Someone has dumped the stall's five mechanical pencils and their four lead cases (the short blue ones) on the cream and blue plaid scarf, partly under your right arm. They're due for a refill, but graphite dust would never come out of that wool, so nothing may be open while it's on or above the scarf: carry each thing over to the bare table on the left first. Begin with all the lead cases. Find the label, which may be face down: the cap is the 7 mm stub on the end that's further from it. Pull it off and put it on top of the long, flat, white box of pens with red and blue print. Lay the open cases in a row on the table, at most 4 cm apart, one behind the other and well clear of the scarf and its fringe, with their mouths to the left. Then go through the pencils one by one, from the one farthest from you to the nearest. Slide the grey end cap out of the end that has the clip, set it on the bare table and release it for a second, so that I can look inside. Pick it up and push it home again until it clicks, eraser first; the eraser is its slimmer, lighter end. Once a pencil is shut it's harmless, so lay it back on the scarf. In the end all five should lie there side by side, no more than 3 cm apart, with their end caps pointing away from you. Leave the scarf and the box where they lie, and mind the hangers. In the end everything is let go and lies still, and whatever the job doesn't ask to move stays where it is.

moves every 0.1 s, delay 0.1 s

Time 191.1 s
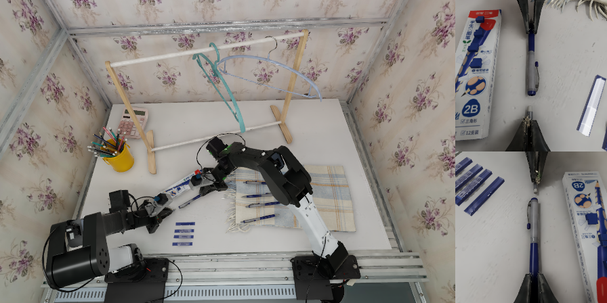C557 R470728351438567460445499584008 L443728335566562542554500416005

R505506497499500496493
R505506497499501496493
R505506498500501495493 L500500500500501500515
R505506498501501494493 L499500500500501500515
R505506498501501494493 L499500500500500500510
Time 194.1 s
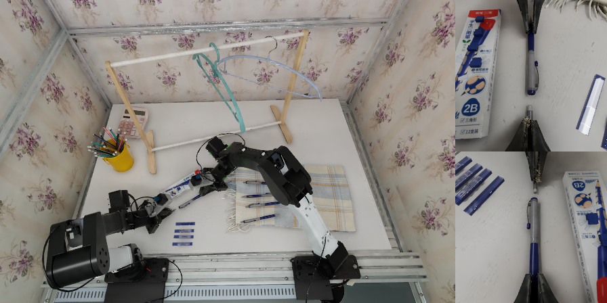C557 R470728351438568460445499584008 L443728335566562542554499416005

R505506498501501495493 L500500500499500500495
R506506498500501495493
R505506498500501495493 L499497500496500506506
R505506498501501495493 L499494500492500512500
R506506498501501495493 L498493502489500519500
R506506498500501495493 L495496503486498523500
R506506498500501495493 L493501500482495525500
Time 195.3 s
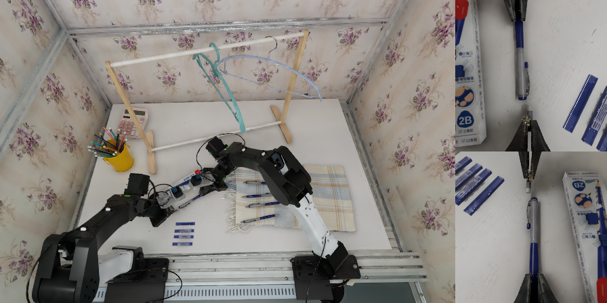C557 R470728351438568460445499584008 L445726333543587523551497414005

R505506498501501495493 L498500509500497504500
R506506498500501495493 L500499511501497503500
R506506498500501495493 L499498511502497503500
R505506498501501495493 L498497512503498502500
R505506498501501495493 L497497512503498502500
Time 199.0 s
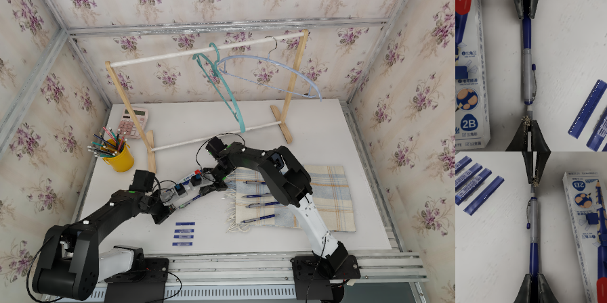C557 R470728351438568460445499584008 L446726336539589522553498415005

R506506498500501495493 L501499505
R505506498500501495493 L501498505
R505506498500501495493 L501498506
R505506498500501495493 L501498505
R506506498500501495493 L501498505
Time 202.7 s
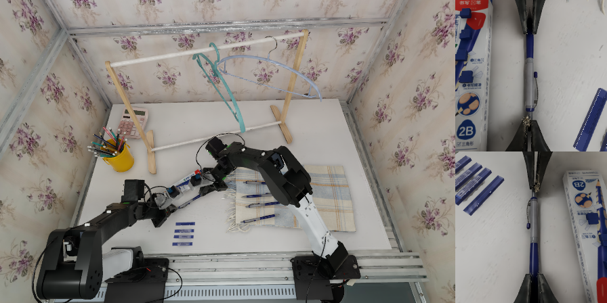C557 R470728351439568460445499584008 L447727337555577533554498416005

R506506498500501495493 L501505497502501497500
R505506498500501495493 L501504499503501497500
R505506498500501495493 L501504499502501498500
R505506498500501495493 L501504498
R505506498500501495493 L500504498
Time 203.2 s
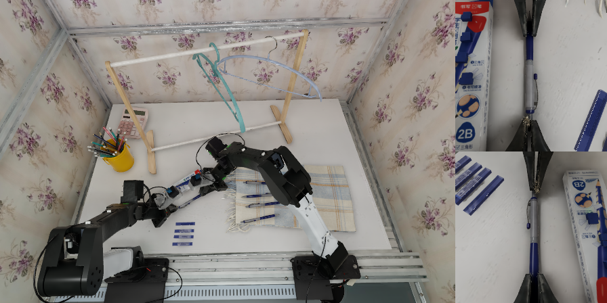C557 R470728351439568460445499584008 L447727337557575534554497416005

R505506498500501496493 L500504498
R505506498500501496493 L500504498
R505506497500501496493 L500504498
R506506497500501495493 L500504498
R505506497500501496493 L500504497
R505506497500501496493 L500504498503500498500
R505506497500501496493 L501503498504500496500
R505506497500501496493 L502503499505500494500
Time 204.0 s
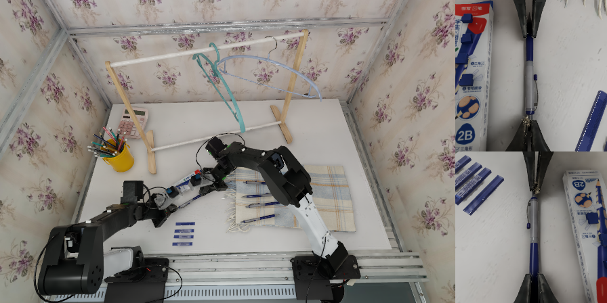C557 R470728351439568460445499584008 L447728337559573535554498416005

R505506498500501496493 L502503499505500494500
R505506497500501496493 L503502500505500494500
R505506497500501496493 L503502500505501495500
R505506497500500496493 L503501500505501494500
R506506497500500496493 L503501499504500494500
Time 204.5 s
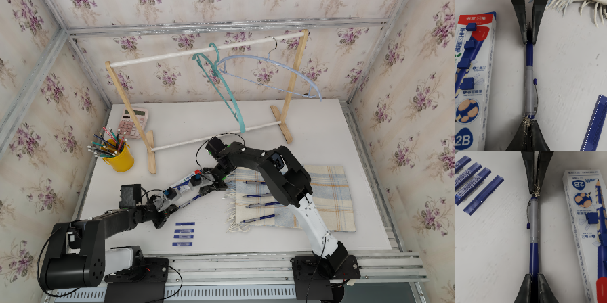C557 R470728351439568460445499584008 L448728338564566539554498416005

R505506497500500496493 L502501499504500496500
R505506497500500496493 L502501499503500498500
R505506497500500496493 L502501499
R505506497500500496493 L502501499
R505506497500500496493 L501501499
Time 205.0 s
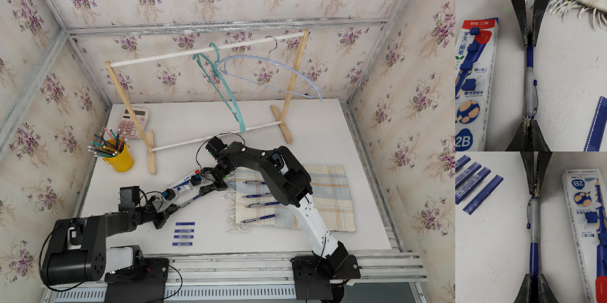C557 R470728352439569461446499584008 L449728338566563541554499416005

R505506496500500496493 L501501498
R505506496500500496493 L501501498
R505506496500500496493 L502501498
R505506496500500496493 L502501498500501499517
R505506496500500496493 L501501498500500499517
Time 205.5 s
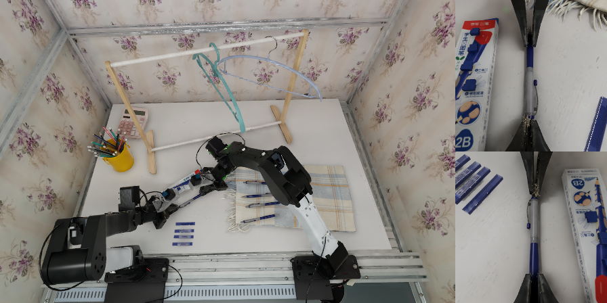C557 R470728352439569461446499584008 L449728339566563542554500416010

R505506496500500496493 L501501497499500499511
R505506496500500496493 L502504491496500499500
R505506496500500496493 L502505490495501499500
R505506496500500496493 L502505490495500499500
R505506496500500496493 L496498486495500499500
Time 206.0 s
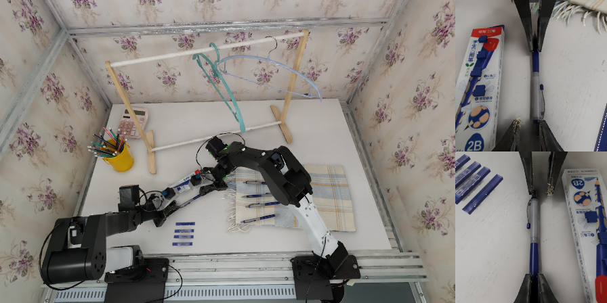C557 R470728352439569461446499584008 L448727340565562544554503416021

R505506496500500496493 L490491484496500499500
R505494496500502496493 L487490482497500499500
R506481497500503496493 L490493480
R507469497500505496493 L493497478497502499500
R507458498500506497493 L494497479
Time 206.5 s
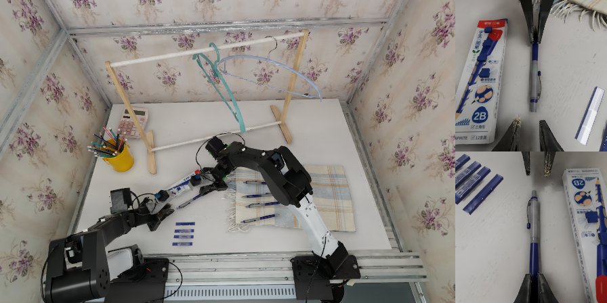C557 R470728351440570461446501584008 L443725335564563544557500418021

R505460499500505499493 L497496485
R501463502500504502493 L501498489499503499500
R497466504499503506493 L504498493499503499500
R495466504500503507493 L503497497
R494467504500502507493 L502497498
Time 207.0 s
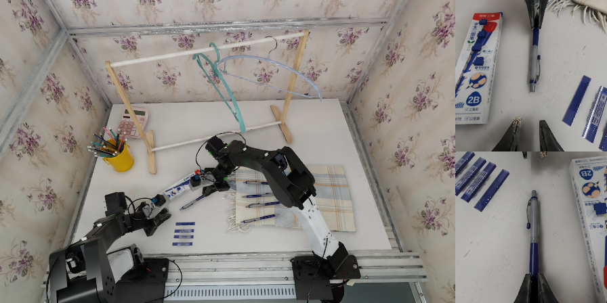C557 R473726350445575463449505586008 L442724332564563544557499418021

R494467504500502507493 L501498498
R493468505501502508493 L501498499
R492470506501501509493 L501498500
R502476502501511508493 L500498501
R514485497500520506493 L499498502
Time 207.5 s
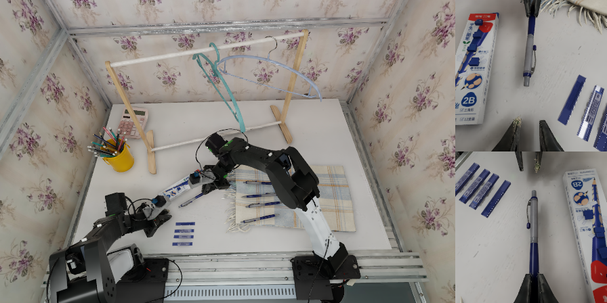C557 R473719350442574465451503587008 L443724331565563542556498417021

R532491493500536504493 L499498502
R537490499503547504493 L499499502
R541487509507556504493
R541484519509561505493
R549483529510563505493
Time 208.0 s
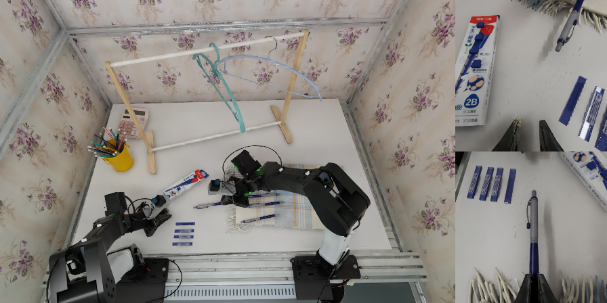C557 R495717338435576496502506600008 L443724331565562543555499417021

R558484534509564505493
R567485536508562504493
R574487537507561503493
R580490535506560502493
R584494529504559501493
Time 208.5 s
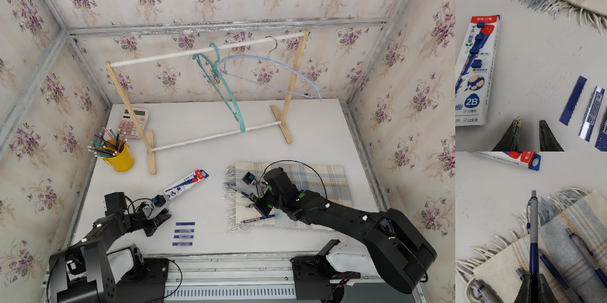C557 R521711344449572547568500574008 L443724331565562543555499417021

R589499521502558499493
R592502516501557498493
R584510512501551497493
R576517510500546497493
R549528507500531496493
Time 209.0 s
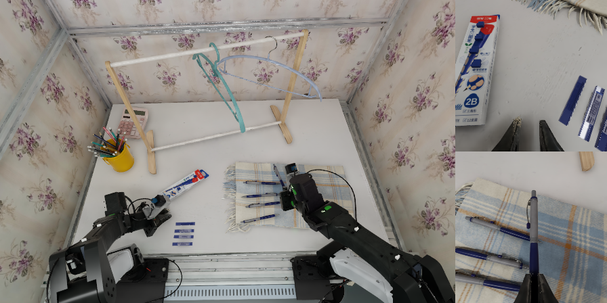C557 R552712349487572568599501517008 L443724331565563543555499417021

R527531507501519497493
R511521509504509498493
R504504513507506499493
R501490517510504500493
R502490515508504500493
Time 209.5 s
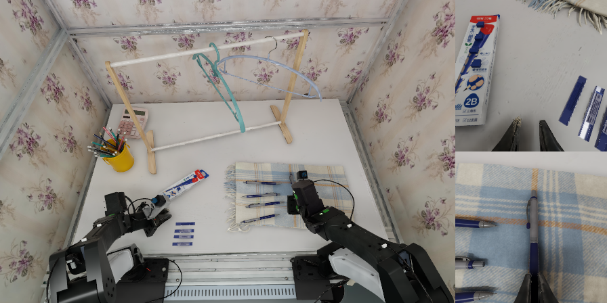C557 R558721347499575566600499503008 L443724331565563543555499417021

R502492512507503499493
R502494511506503498493
R502494509505502499493
R501496507504501499493
R500496504
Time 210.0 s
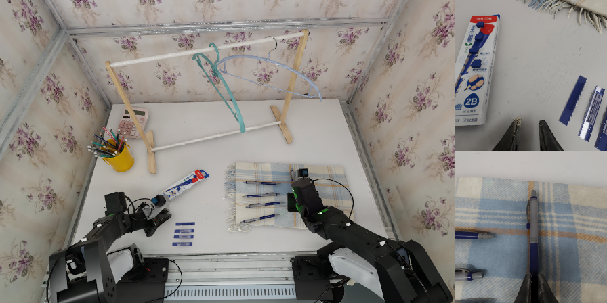C557 R559720350501572569600498500008 L443724331565563543555499417021

R500498502
hold
R500502499
R500502498
R500502498
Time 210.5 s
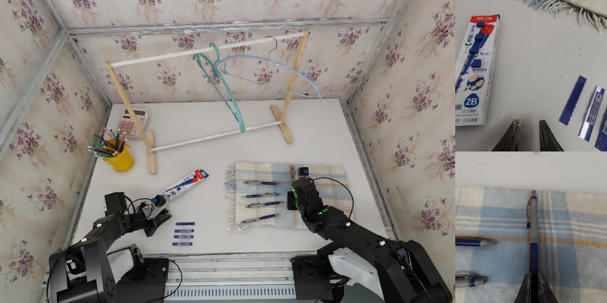C557 R559719351501571571600498500008 L443724331565562543555499417021

R500502498
R500502498
R500502498
R500502499
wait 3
R499507499
R499512500
R498517500
R496515503
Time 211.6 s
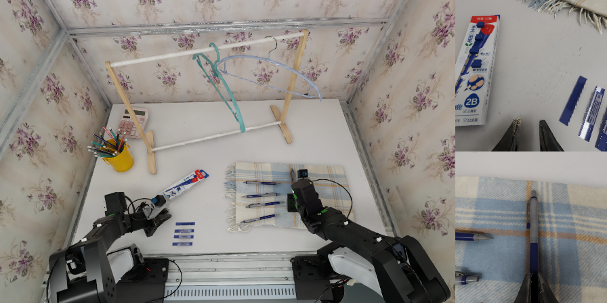C557 R560724349503573568600496500008 L443724331565562543555499417021

R495506505503500502493
R497504502
R499502499500500501514
R499502498499501501509
R499502498499501501507
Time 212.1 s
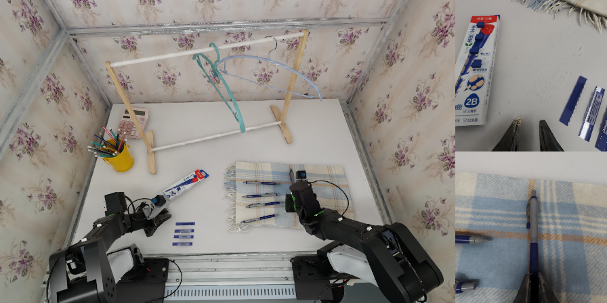C557 R559725351502571571600497501019 L443724331565562543555499417021

R499502499
hold
hold
hold
R500484496
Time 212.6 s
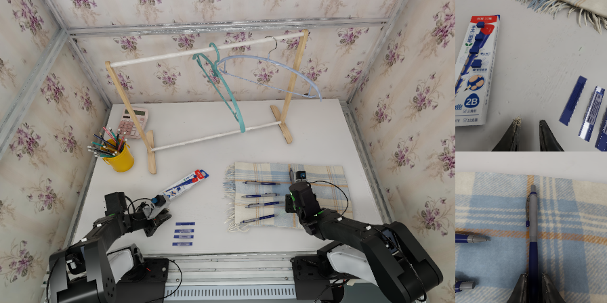C557 R559725351502571570600498500017 L443724331565562543555499417021

R500468494
R496456497501484500500
R493454502502470500500
R491469502500452497500
R482480501500438496500
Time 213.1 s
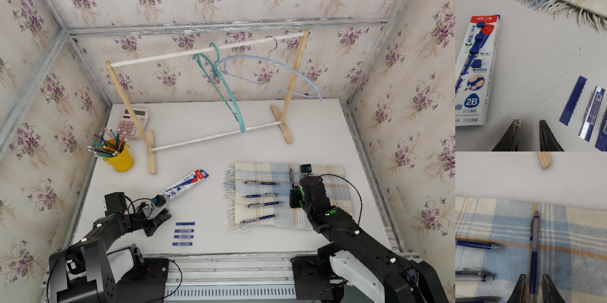C557 R560711352489567573599500514017 L443724331565562543555499417021

R470488504502427499500
R460490506505420502500
R455500508508417506509
R455507509510417510509
R462507508512428512510
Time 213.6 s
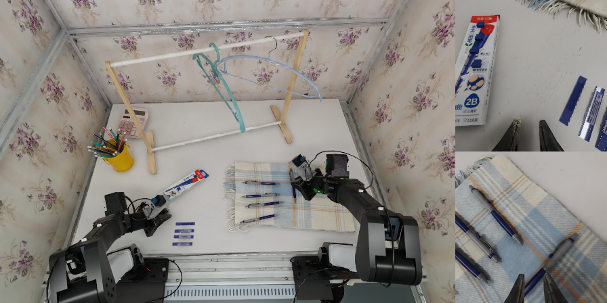C557 R553715359441573535557506582025 L443724331565562543555499417021

R469507503510438512505
R478499494509458511500
R484491486506475509500
R488487482503487508500
R491488487500493507500
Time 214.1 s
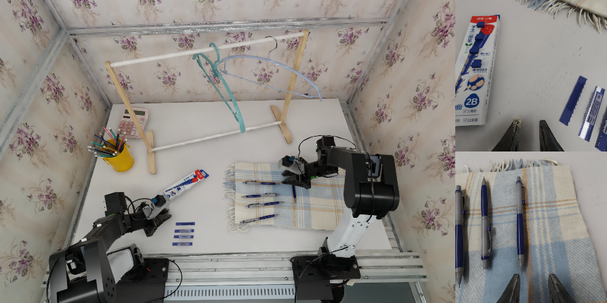C557 R548720362426567507510500600030 L443724331565562543555499417021

R493489491499495506500
R493489492499497506500
R495490495499498505500
R496493498499499503500
R498495500
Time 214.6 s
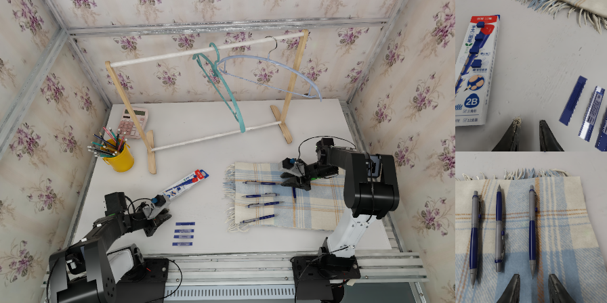C557 R546718360423563504505501600030 L443724331565562543555499417021

R499497501
hold
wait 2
R498501501
R496502501
R495503501
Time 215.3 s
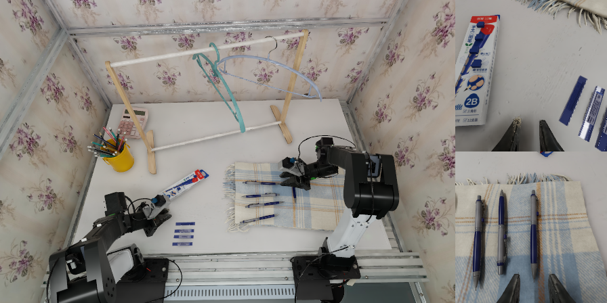C557 R545717360422563503504501600030 L443724331565562543555499417021

R495504501
R494505501
R495505500
R495506499
R495507499
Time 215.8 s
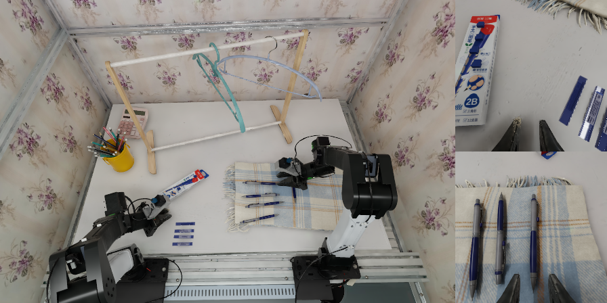C557 R542718360422563503504500600030 L443724331565562543555499417021

R495506499
R494507500
R494506500
R495506500
R495506500500501500500
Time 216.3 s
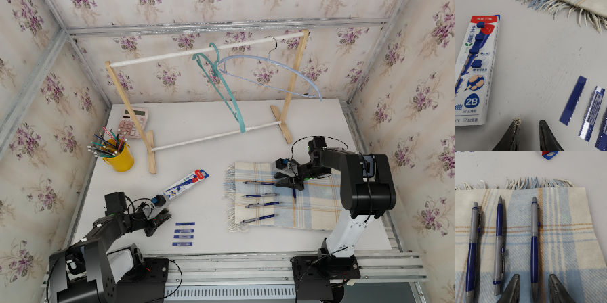C557 R539719360422563502504501600030 L443724331565562543555499417021

R495507501
R496507500
R495508499
R494509498
R494508499
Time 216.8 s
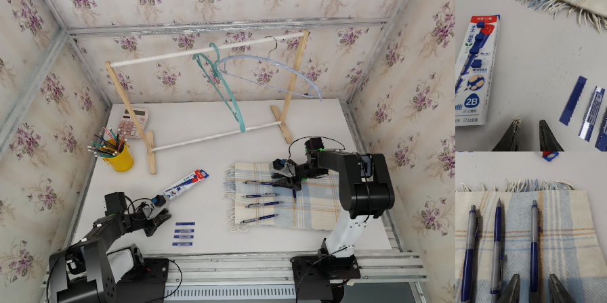C557 R537720360422562503503500600030 L443724331565562543555499417021

R498510500
R502511501
R504514499
R505516498
R506518498
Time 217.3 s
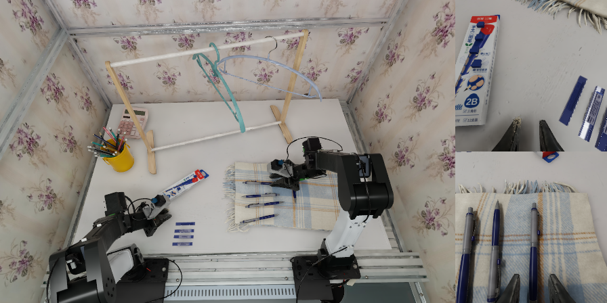C557 R536720360422562503503498600030 L443724331565562543555499417021

R507519498
R507520498
R507520498
R507520498
R507519497
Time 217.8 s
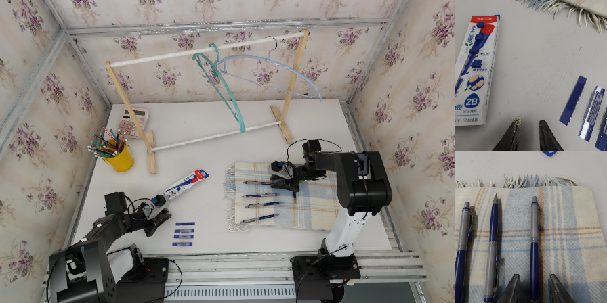C557 R537723360422562503503500600030 L443724331565562543555499417021

R507519497
R507519497
R507518497
R507517497
R507516497
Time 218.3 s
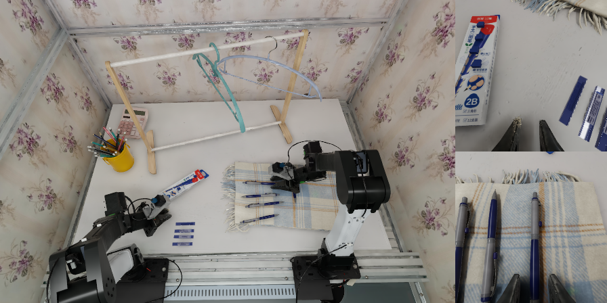C557 R537725360421561503503499600030 L443724331565562543555499417021

R507516497498501498500
R507516497498501498500
R506515497498501497500
R500500500500500500500
R500500500
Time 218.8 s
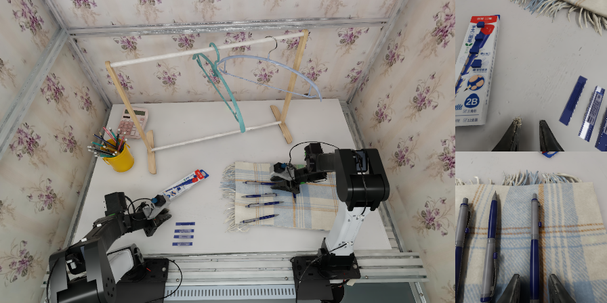C557 R537725360418558503504499600030 L443724331565562543555499417021

hold
hold
R501501500500500499470
R501501500500500499470
R502502501500500498489
R502502501500500498493
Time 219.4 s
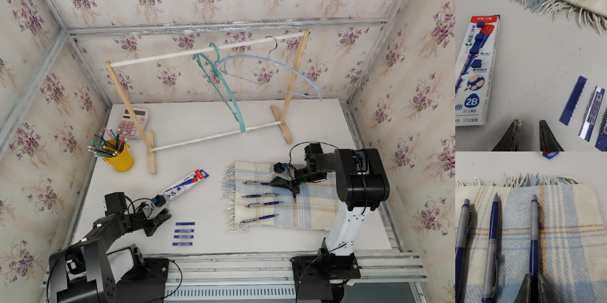C557 R537725360418557503504500600008 L443724331565562543555499417021

R502502501500500498493
R501502501500500499493
R501492500
R501481499
R501472498
R500463497
R498466498
R496473500501500504493
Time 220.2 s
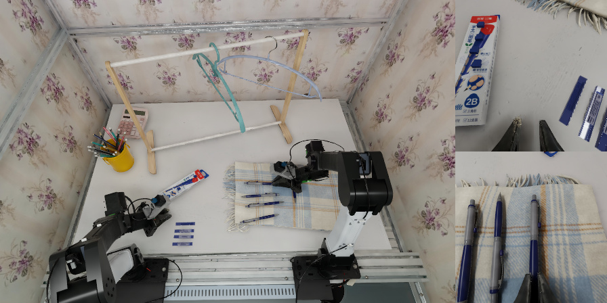C557 R539720360421562503504500600008 L443724331565562543555499417021

R496481500501500504493
R495484500501500505493
R480483493502500505493
R465481486502500505493
R442483475502498505493
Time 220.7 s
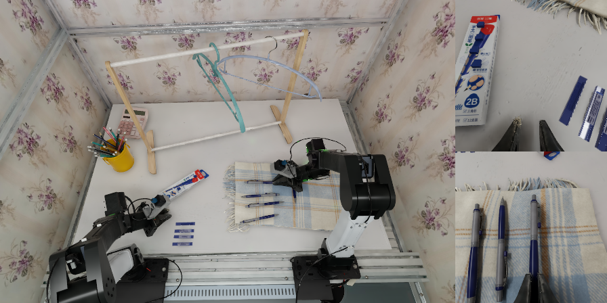C557 R536718357422562502503500600008 L443724331565562543555499417021

R427486472501497504493
R418492482500491502493
R415495495501486501493
R413498508501480499493
R412503512501475497493
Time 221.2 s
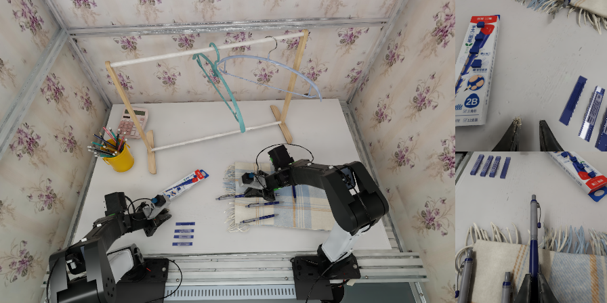C557 R504718347425564486482501598008 L443724331565562543555499417021

R414506507500471496493
R420509498500468494493
R440515487498474495493
R459519480497481495493
R483521478495490496493
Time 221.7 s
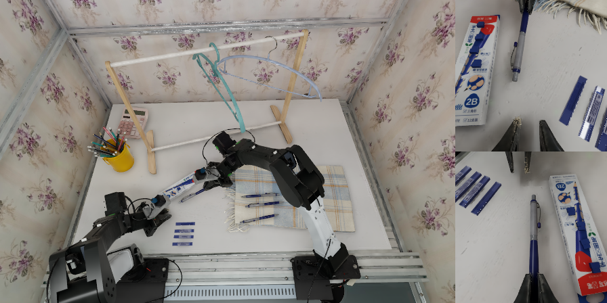C557 R472722352437569465449498586008 L443724331565562543555499417021

R492520483495495498493
R496515490497498500493
R497517493
R498516492497498500493 L508502505
R498516492497498499493 L516505510
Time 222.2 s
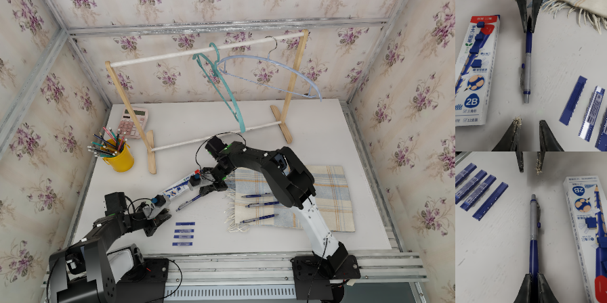C557 R470725350439569461447500584008 L443724332565562543556499417021

R500515492497499498493 L514505509
R500515493498499498493 L506506506499497500500
R500514493498499498493 L498504505500495500500
R500514493498499498493 L499504501499497500500
R501514493498499497493 L499505498
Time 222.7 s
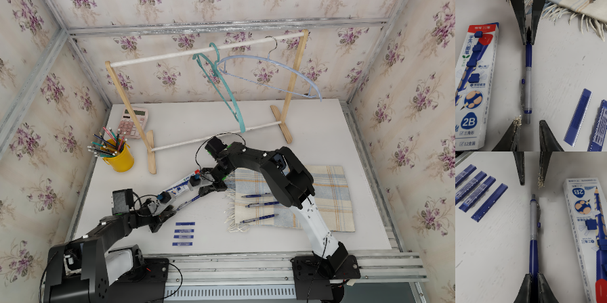C557 R469726350438568460446500584008 L446724335566562543555500416021

R502512494499499497493 L500505496
R503510495499500497493 L500504497
R504509496499500496493 L500503498
R505508497499500496493
R505508497499500496493
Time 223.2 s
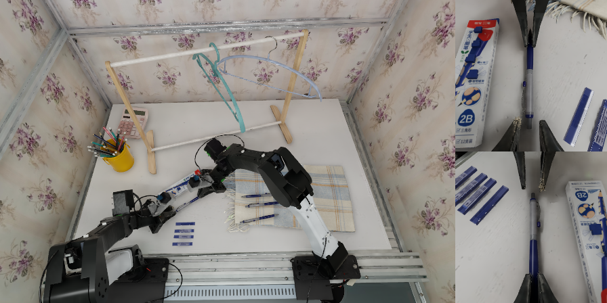C557 R468727349437567459445500584008 L446725334565562543556499417021

R505508497499500496493
R505507497499500496493
R505507497499500496493 L501503499
R504507497499500496493 L501506498500502500500
R504507497499500496493 L501507499
R504506497500500496493 L501505502
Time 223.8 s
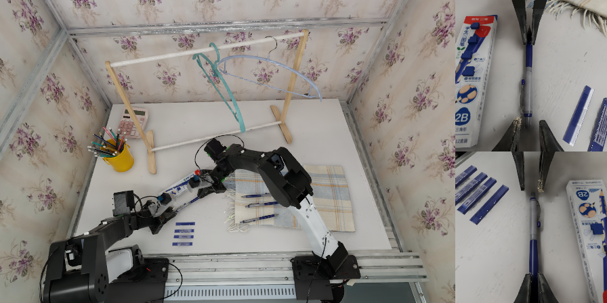C557 R468727348438567459445500584008 L446727333566563541556496417021

R504506498500500496493 L501502504503501500500
R504505498500500497493 L500502505504501501500
R505505499500501497493 L500501503503501500500
R505505499500501497493 L501500503
R505505499500501497493
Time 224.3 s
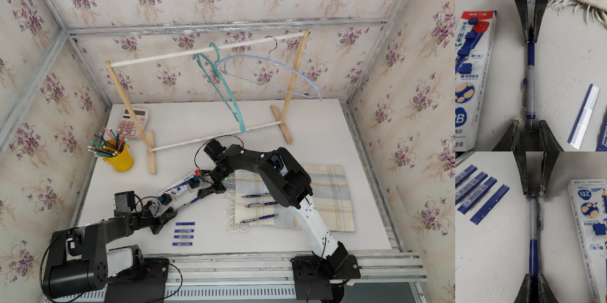C557 R468728348438567459445501583008 L446728334565563542556498417021

R504503499
R503502500
R503502500
R503502500
R503502501
R503502501 L502498497
R503502500 L503498495
R503502500 L503498496
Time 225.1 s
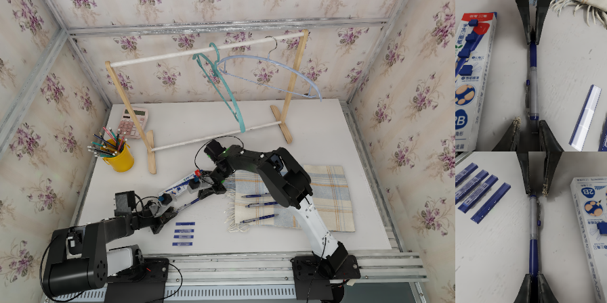C557 R469728348439567459445501583008 L447728334566562543555499416021

R503502500 L501498497
R503502501
R503502501
R503502500
R503502500
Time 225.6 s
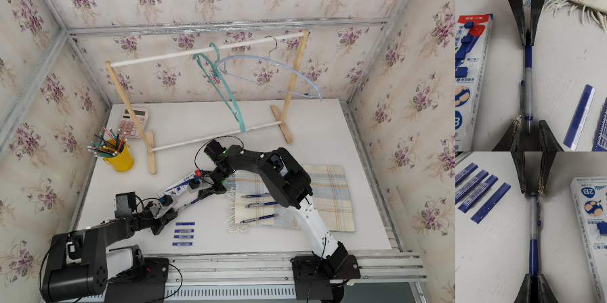C557 R469728348439567459445501583008 L447728333566562542554499416021

R503502501
R503502500
R503502501
R503502501
R503502500
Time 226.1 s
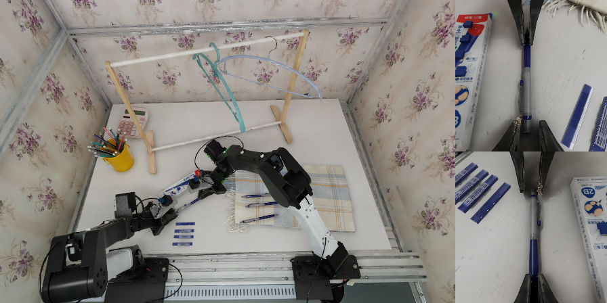C557 R469728348439567459445501583008 L447728333566562542554498416021

R503502500
R503502501 L500499502
R503502501 L499500503
R503502500 L499500503
R503502500 L499499503
R503502501 L499499503
R503502501 L499499503
R503502500 L499499503501501501495
R503502501 L499499503501501501495
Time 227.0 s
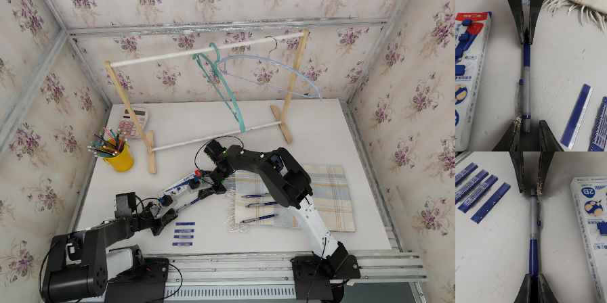C557 R469728348439567459445501583008 L447728333566563541555497416020

R503502501 L499498503501500501493
R503502500 L499499502501500501493
R503502500 L500500500501500500494
R503502500 L500500500501500500495
R503502501 L500500500501500500495
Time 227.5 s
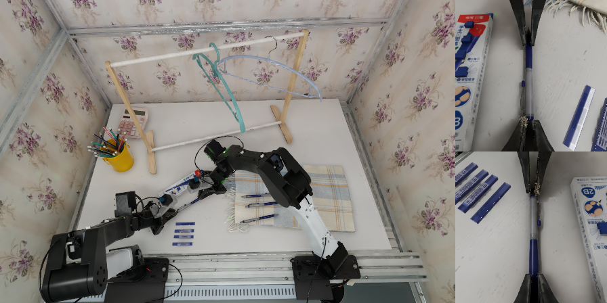C557 R469728348439567459445501583008 L447728334566562542555498416007

R503502501 L500500500500500500495
R503502501 L500500500500500500495
R503502501
R503502500
R503502500 L496501497500500500506
R503502500 L493501495
R503502500 L493501495
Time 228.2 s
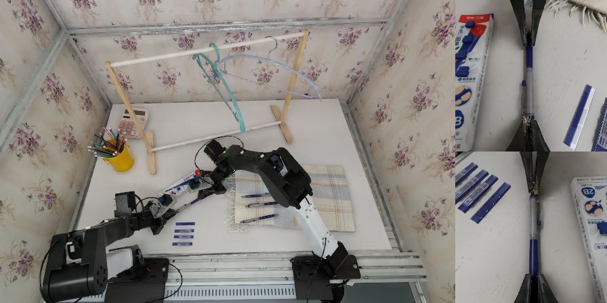C557 R469728348439567459445501583008 L446728333566562542555498417005

R503502501 L493501495
R503502500 L493501495
R503502500 L494501494
R503502500 L493501494
R503502500 L493501494
